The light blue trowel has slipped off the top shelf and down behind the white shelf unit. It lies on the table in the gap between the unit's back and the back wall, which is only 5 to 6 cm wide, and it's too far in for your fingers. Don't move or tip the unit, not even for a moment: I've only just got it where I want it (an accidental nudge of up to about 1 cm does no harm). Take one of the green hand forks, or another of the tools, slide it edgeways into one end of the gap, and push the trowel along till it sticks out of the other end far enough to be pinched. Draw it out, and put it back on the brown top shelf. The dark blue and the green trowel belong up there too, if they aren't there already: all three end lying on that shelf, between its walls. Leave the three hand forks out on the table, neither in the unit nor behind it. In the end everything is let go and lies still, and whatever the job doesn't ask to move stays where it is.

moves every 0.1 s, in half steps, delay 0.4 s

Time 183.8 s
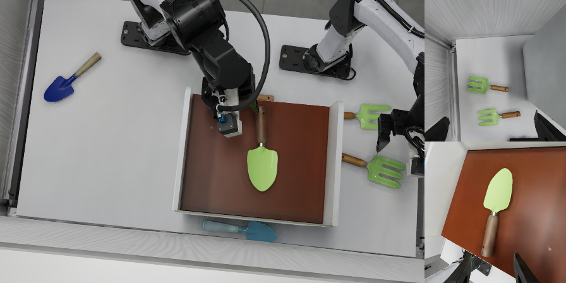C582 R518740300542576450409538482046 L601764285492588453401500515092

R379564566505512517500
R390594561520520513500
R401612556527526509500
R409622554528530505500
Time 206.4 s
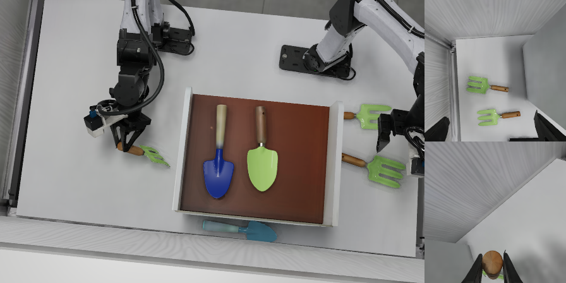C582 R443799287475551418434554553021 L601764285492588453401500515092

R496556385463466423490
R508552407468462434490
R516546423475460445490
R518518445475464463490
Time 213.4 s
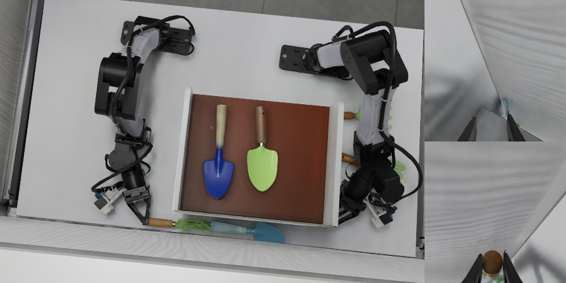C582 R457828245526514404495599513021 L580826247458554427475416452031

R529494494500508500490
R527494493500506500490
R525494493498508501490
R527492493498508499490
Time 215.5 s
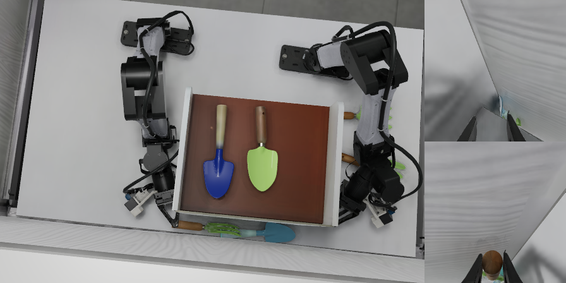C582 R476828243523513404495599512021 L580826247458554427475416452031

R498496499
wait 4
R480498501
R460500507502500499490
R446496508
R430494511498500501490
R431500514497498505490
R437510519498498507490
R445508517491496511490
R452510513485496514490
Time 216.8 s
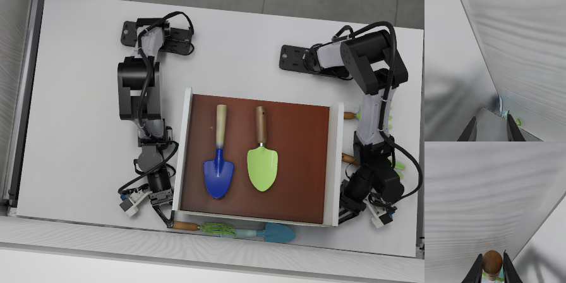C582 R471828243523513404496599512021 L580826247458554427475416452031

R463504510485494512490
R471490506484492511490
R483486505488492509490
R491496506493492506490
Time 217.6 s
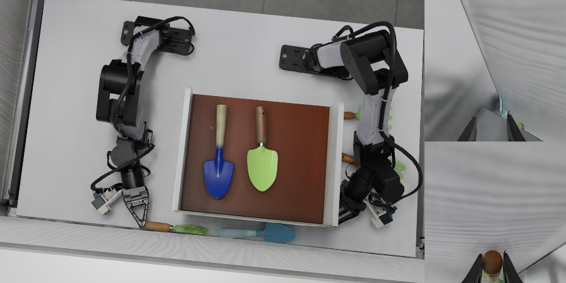C582 R454823243521499402490599497021 L580826248458554427475416452031

R537512500
R535512501
R524512504
R514514505
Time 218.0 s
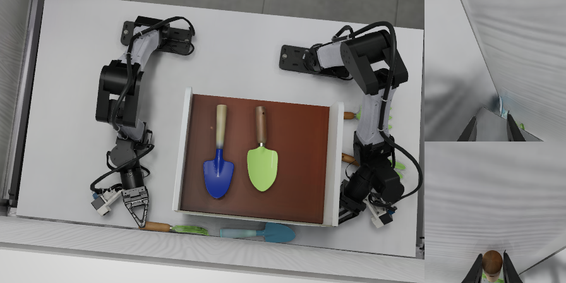C582 R455823243522499402490599496021 L580826248458554427475416452031

R510514506
R508512506
R508512506
R508512506
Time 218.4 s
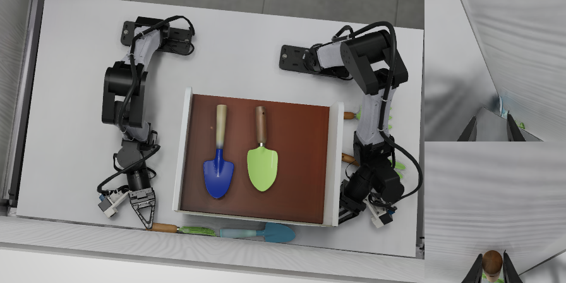C582 R459823242523498403490599496021 L580826248458554427475416452031

R508512506
R505510505
R505508505
R504506505
R504506505
R504504505
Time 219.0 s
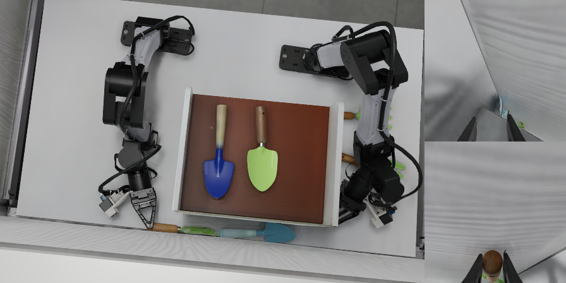C582 R460824242523499403489599496021 L580826248458554427475416452031

R503504503
R503502503
hold
hold
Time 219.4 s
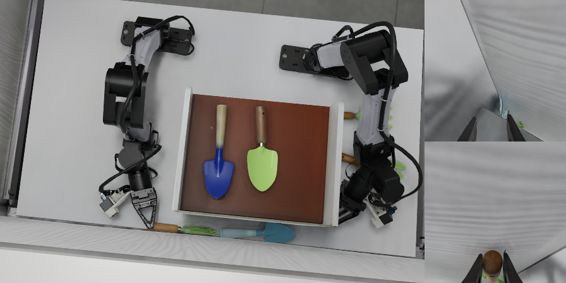C582 R460824242523499403488599497021 L580826248458554427475416452031

hold
hold
R504498499500502500490
R504500499
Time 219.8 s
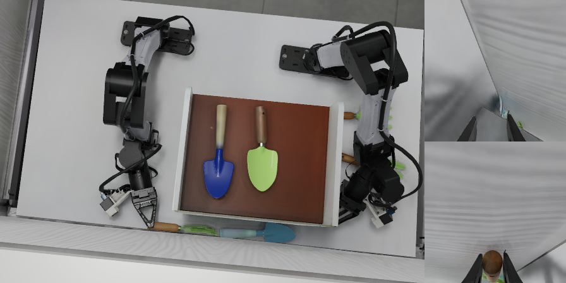C582 R460825243523500403488599497021 L580826248458554427475416452031

R506498498500504500490
R501498498499508498490
R501496498499508498490
R503496497499508498490
R499496498499508498490
R495496497499506498490
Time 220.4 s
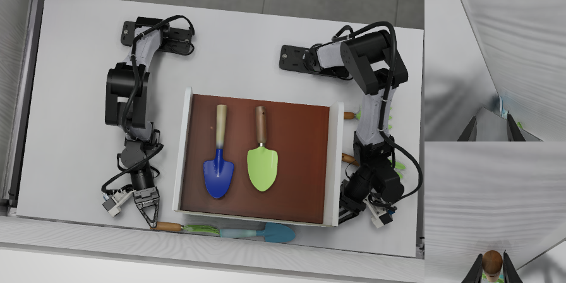C582 R462825243523500403488599497021 L580826248458554427475416452031

R491496498
R491494496
R491496498
R491496496
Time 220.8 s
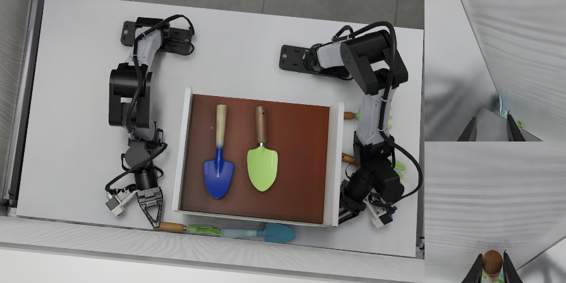C582 R463825243522500402488599498021 L580826248458554427475416452031

R491496498
R493496498
R496496499
R496496499
R496496499
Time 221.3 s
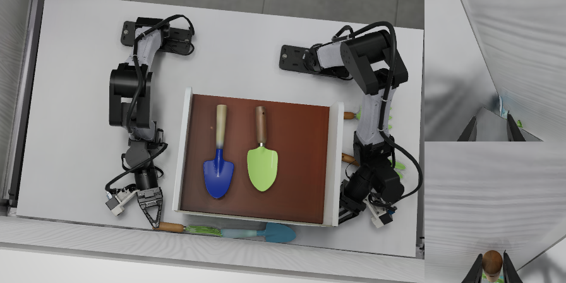C582 R463825243521500402488599498021 L580826248458554427475416452031

R498496499
R498496499
R498496499
R498496499
R498496499
R499496498
R499496498
R499496498
R499496498
R506496498
R510496497
R514494496
R520494497
R524494496
R528494495
R530494496
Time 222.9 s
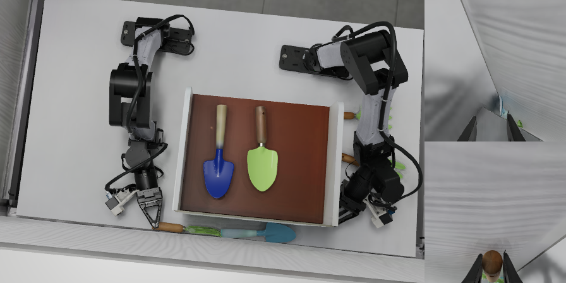C582 R463825243520500402489599498021 L580826248458554427475416452031

R530494496
R529494494
R529494494
R529492494
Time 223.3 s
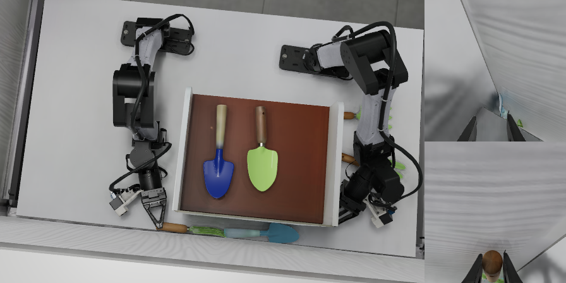C582 R466825242520500402489599498021 L580826248458554427475416452031

R528494495
R525494493
R525494493
R519494493
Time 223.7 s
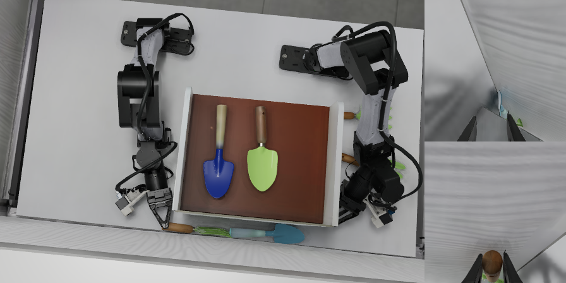C582 R470825242519500402489599498021 L580826248458554427475416452031

R515494494
R512494492
R512494492
R511494493
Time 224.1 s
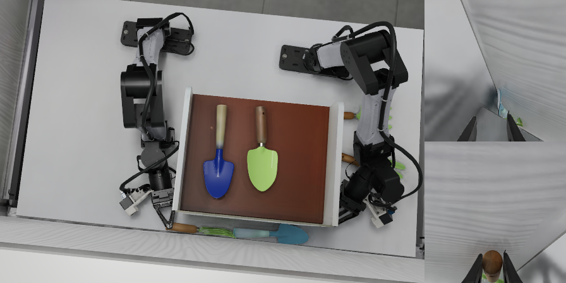C582 R472825242519500402489599498021 L580826248458554427475416452031

R511494493
R509494495
R505494496
R501496498
hold
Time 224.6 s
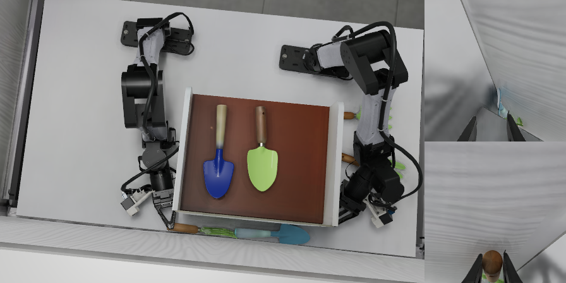C582 R473825242519501402489599498021 L580826248458554427475416452031

hold
L479506493503502503500
L459512486506506507500
L438522479508508512500
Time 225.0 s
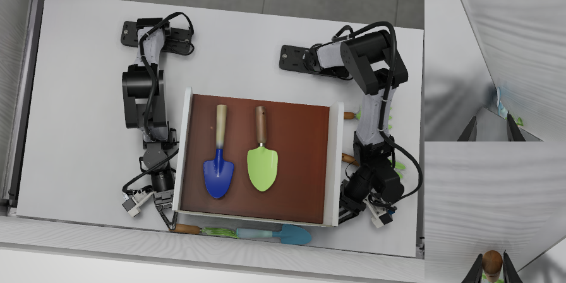C582 R474825242520500402489599498021 L580826248458554427475416452031

L434522470508508514500
L448514462505502509500
L463506456500500506500
L478504456
L484506457
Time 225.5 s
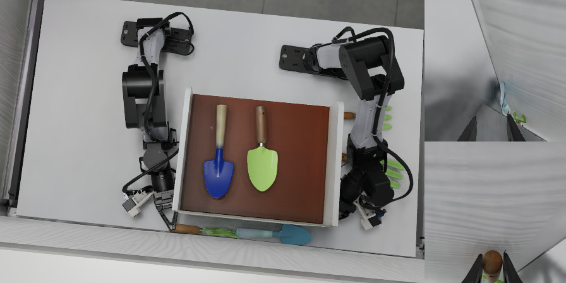C582 R474825241520500402489599498021 L573830248453556432476417449031

L487502458494496502500
L485496454492498502500
L488496464494498502500
L491494475
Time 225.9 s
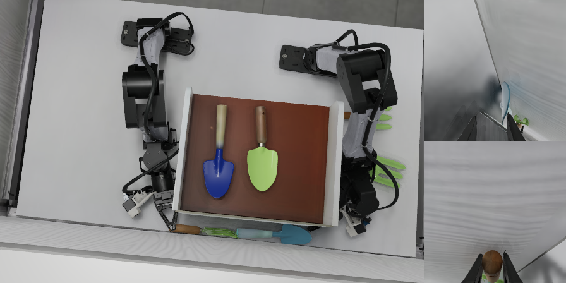C582 R474825241520500402488599498021 L565834244449556435477418448031

L501488479
L505488480
L505488480
L503488481
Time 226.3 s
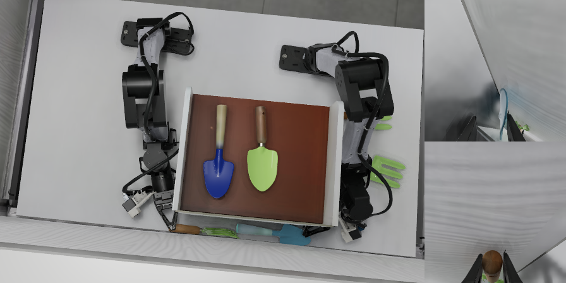C582 R474825241520500402488599498021 L563836240449555434478417449031

L502490485
L502494491
L501498496
hold
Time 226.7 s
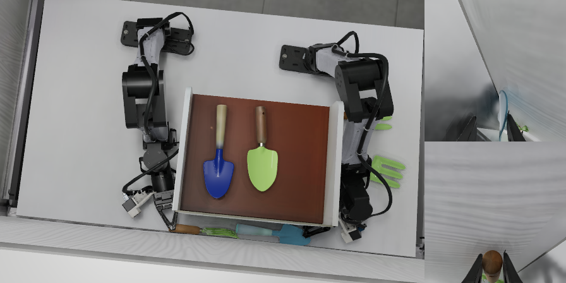C582 R474825241520500402488599498021 L563835239449554433478417449031

hold
hold
L499494498500502500488
L497488497500502500488
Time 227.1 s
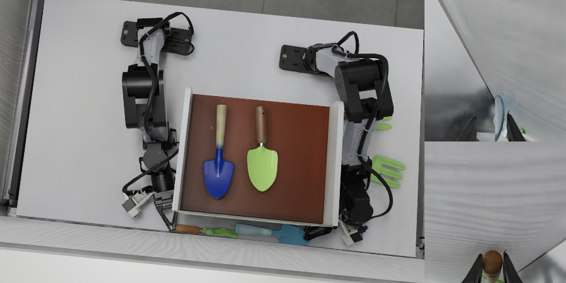C582 R474824241520500402488599498021 L563834238450554432479416450031

L497490497500502500476
L497494503500502500481
L497498505
L497496503
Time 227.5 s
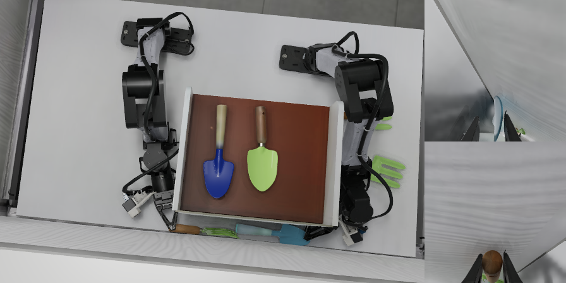C582 R474824241520500402488599498021 L563834237450553432479416450022

L497496505
L497496505
R487496506 L510494506
R474492511500498500490 L523492508498504501497
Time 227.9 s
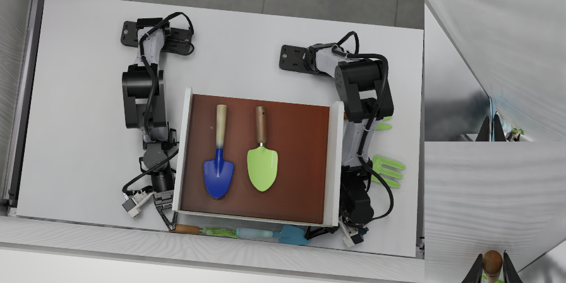C582 R474824241520500402488599498021 L563833237450553432479416450004

R468486519 L536486509498500501497
R457486526500498500490 L545478506
R452488530498496501490 L560476507496494499497
R453490532499496502490 L566476507494492500497
R433498527501494502490 L583470507491490498497
R417502523503494503490 L595464507491490496497
